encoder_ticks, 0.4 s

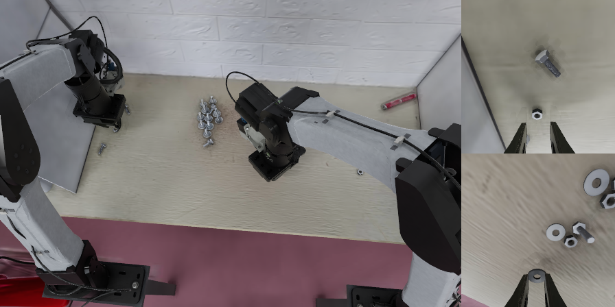R joints 45 115 83 -57 -1 1, 264 -44 33, 0 2 -100, 69 -72 -1, 19. L joints 6 113 79 -57 -1 9, 356 351 30, -1 2 -100, -5 -100 -1, 26. Camera -4 1 703, 41 7 -91, 9 -100 -4
2558,3356,2995,1397,2039,2059,19,2117,3330,2952,1398,2038,2153,26

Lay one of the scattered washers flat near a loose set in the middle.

2557,3372,2965,1424,2049,2053,14,2124,3344,2930,1426,2046,2160,26
